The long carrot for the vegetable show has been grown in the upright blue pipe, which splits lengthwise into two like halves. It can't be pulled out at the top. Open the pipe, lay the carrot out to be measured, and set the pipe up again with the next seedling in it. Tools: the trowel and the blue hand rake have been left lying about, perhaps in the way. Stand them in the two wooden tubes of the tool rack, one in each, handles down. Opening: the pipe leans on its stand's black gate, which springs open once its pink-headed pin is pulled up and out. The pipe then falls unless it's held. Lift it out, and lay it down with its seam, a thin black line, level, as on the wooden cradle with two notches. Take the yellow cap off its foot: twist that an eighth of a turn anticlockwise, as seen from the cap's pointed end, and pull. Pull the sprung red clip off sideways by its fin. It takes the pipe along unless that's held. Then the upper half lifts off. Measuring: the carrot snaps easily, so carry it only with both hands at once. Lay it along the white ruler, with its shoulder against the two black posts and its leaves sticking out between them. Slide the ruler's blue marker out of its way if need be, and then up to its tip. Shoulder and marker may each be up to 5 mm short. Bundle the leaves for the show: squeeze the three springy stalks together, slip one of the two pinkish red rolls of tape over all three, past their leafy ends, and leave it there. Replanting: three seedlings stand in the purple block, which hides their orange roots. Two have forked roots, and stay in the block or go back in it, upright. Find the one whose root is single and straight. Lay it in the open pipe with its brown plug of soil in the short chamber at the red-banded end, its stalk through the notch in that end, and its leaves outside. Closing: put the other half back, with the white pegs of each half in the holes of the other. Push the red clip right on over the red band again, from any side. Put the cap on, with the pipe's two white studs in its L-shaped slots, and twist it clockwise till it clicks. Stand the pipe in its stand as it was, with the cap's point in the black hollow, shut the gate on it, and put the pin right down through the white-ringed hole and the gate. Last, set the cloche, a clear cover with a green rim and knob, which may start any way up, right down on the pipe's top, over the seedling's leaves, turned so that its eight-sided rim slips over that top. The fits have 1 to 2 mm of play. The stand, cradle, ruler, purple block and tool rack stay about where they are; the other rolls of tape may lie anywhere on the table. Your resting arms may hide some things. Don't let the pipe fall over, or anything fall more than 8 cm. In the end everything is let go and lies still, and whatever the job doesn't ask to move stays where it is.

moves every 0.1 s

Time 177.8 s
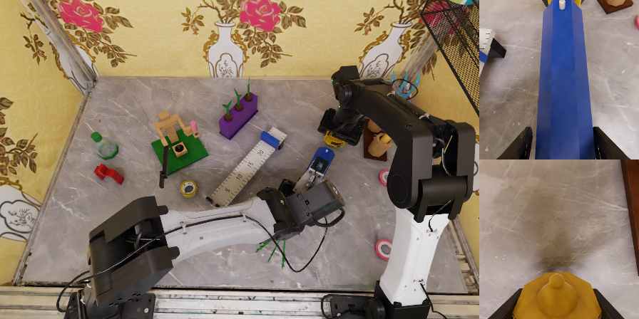C560 R567672369508598517586501450062 L536659320533574559585503448059

R497513489495499499490 L505487504502499496500
R498510491496499499490 L505487504502499496500
R497509492496499499490 L505487504502499496500
R497509492496499499490 L505487504502499495500
R498508493497499499490 L504488504502500496500
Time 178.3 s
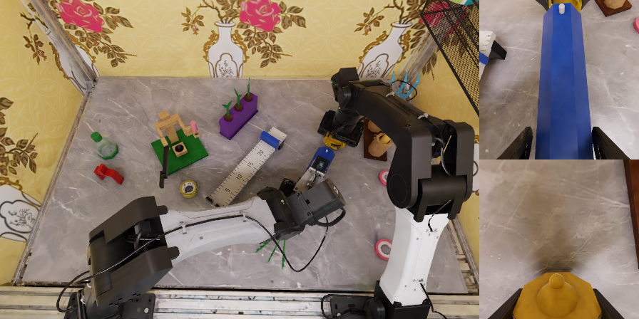C560 R567673368508598516586501450062 L536659320534573559585503448059

R497508493497499499490 L504490503501500496500
R497508493497499499490 L503490503501500496500
R497508493497499499490 L503490503501500496500
R497508493497499499490 L503490503501500496500
R497508493497499499490 L503490503501500497500
R498506494 L503490503501500497500
R499504497 L503491502501500497500
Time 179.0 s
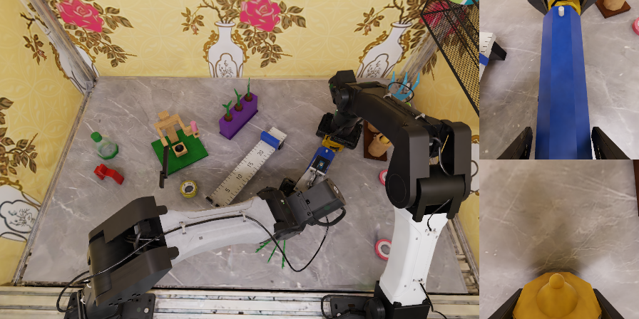C560 R566674367508599514587500451062 L536658320534573559585503448059

R501502498 L503491502501500497500
R502501499 L503492502501500497500
R502501499 L502491502501500497500
L502492502501500497500
R502501499 L502492502501500497500
R502501499 L502493502
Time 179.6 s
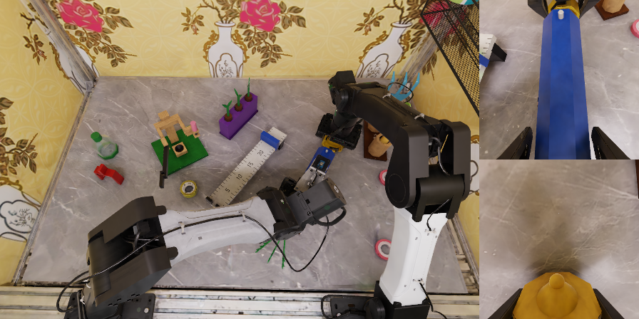C560 R566675367509599514587499451062 L537658320535573559585502448059

L502494502
L501494502
L501494502
L501494502
L502494501
L501494501
L501495501
L501496501
L501497501
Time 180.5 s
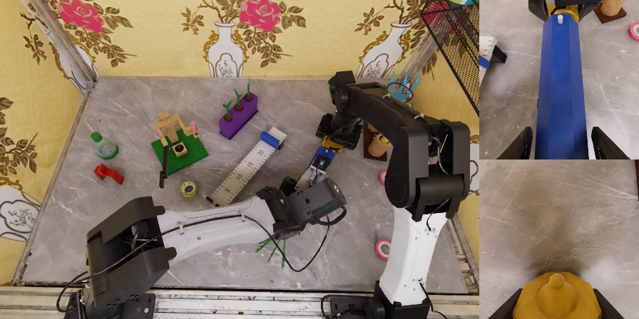C560 R566675367509599514587499451062 L537657320535572560585501448059

L501497500
L501497501
R500500499500500500514 L500496501501500498500
R500500499500500500514 L500494502502500497500
R500497499500500500513 L500495502502500497500
R500494499501500501500 L498498501
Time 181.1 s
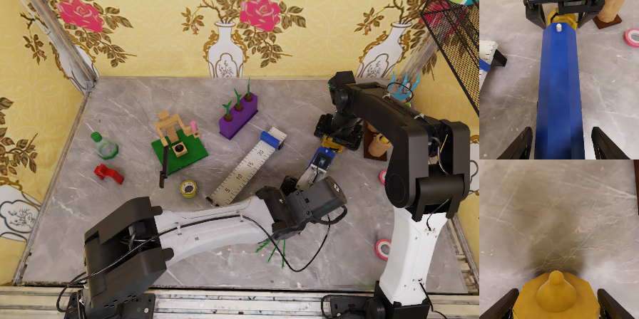C560 R567675366509599513587498451075 L538655321537570561585500448059

R498483499503500501500 L497501501
R498475499506500501500 L496504500
R497468498507500502500 L496504500
R497468500508500502500 L496504500
R496465504509500502500 L496503500
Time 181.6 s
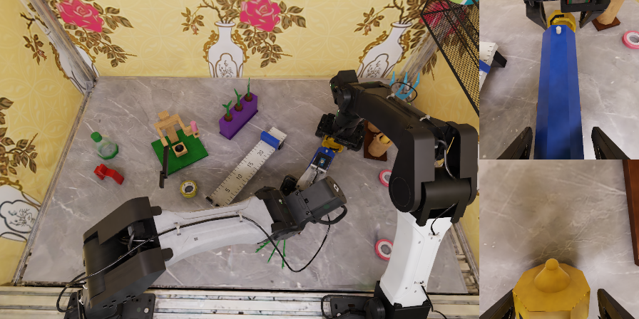C560 R567672365509599514587499451075 L538655321538570561585499448059

R496469503508500502500 L496503500
R496472502507500502500 L497503499
R496473501507499502500 L498502500
R495473501507499502500 L498501500
R495473501507499502500 L498501500
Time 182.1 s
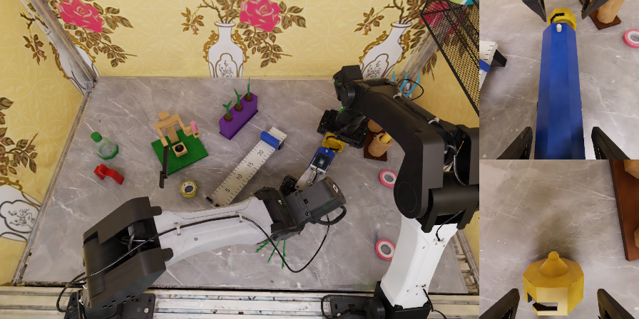C560 R567667365509598518587501451075 L538655321538570561585499448059

R495473502507499502500 L498501500
R495475501507499502500 L498501500
R495478501506499501500 L498501500
R495481501505499501500 L498501500
R495482503505499501500 L498501500
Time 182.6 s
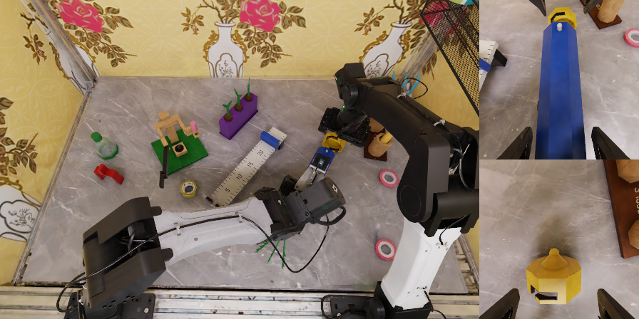C560 R567665365509598520587502451075 L537655321538570561585500448059

R495482503505499501500
R495482503505499501500
R495482503505499502500
R495482503505499502500
R494482503506499502500
R494482504506499502500
R495482504506499502500
R494482504506499502500
R494482504506499502500
R494482504506499502500
R494482504506499502500
R494482504506499502500
R495484504505499502500
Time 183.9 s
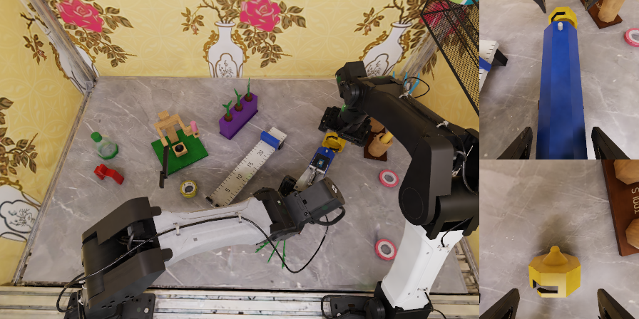C560 R567663364509597521587503451075 L537655321537570561585500448059

R496489504504500501500
R497497503
R498501502
R498501502
R499501502
R499501502
R499501502
R499501502
R499501502
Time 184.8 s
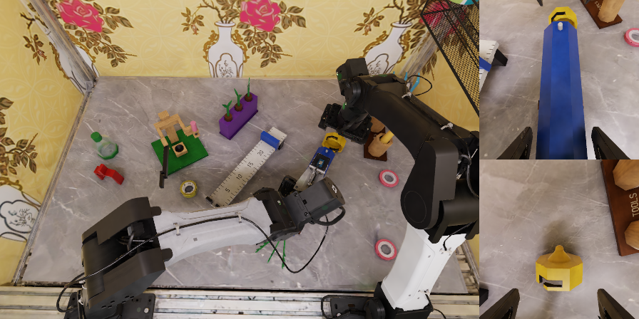C560 R566660365508597524588505452075 L537655321537570561585500448059

hold
hold
hold
hold
L500500500500500500460
L500500500500500500460
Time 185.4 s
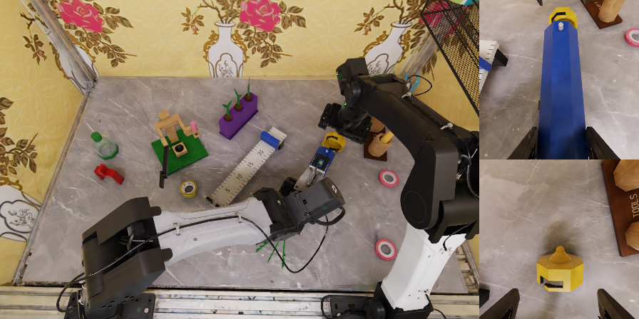C560 R566660365508597525587505452075 L537655321537570561585500448047

L500500500500500500460
L500500500500500500460
L500500500500500500460
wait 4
L500496500
L500491500
L500484500
L500477500
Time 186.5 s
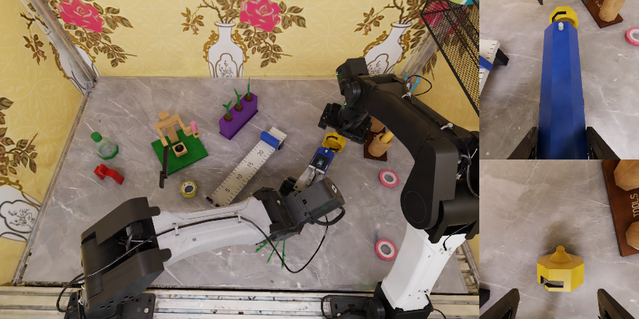C560 R565660365508597525587505452075 L536655320537570561585501448047

L501467500
L502458501
L503464501
L503474501
L501487500
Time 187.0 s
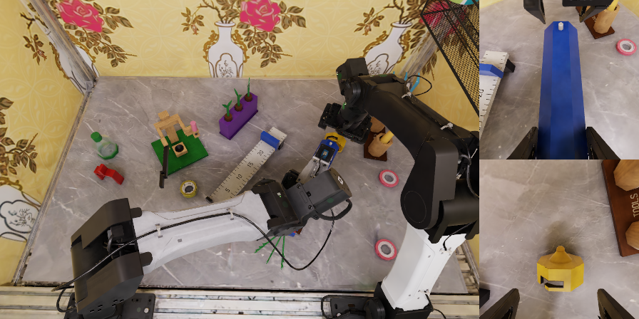C560 R565660365508597525587505452075 L537646320537570561585500448047

L501493501
L502493501
L503492502
L504491502
L504491502
L504491502
L504491502
L505491502
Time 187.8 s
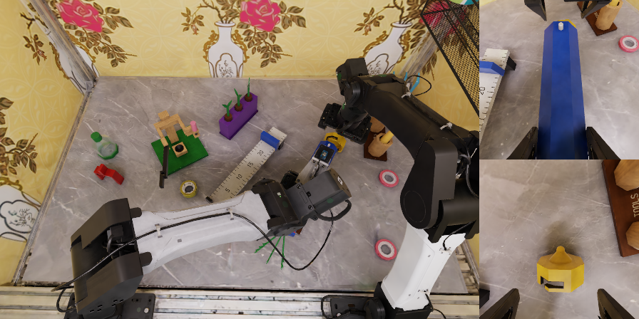C560 R565660365508597524587505452075 L536646320536571560585501448047

L504491502
L504493501
L502496501
L502496501
L502496501
L502496501
L502496501
L502496501
L502497501
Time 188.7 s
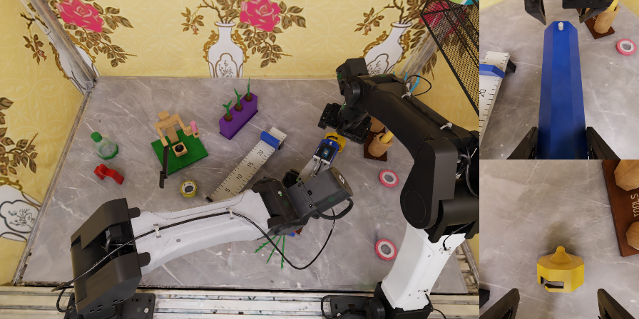C560 R565660365508597524587505452075 L537645320537570561585500448047

L502498501
hold
hold
hold
R500500500500500500460 L486499497497501502490
R500500500500500500460 L471498493494503504490
